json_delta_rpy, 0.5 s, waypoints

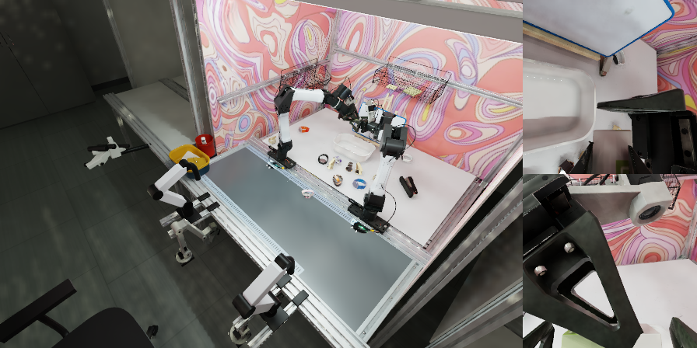R 354 67 254, 7 99 -8, 99 -8 -10, 87. L 358 73 258, 59 -56 -58, 4 -71 71, 24. Camera -926 -566 1037, 49 56 -67, 75 -66 0

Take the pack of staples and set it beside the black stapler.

{"right": {"position": {"x": 1.3, "y": 0.1, "z": 2.5}, "rotation": {"roll": 0.4, "pitch": -0.5, "yaw": -0.3}}, "left": {"position": {"x": 0.1, "y": -0.1, "z": 0.2}, "grip": 0.21}}
